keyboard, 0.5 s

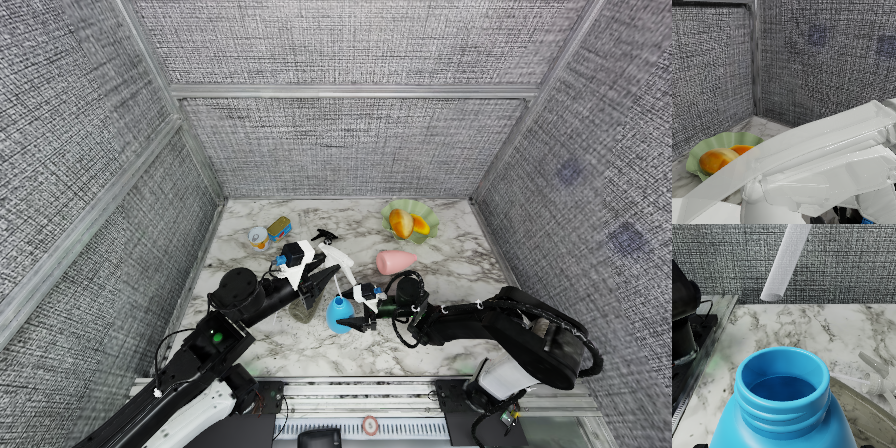R 14 645 238, -99 11 0, 0 1 100, 65. L -11 444 262, 83 -1 55, 55 0 -83, 30. Camera 796, 0 77 64, 100 0 0

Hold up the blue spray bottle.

R> x41 L> x30
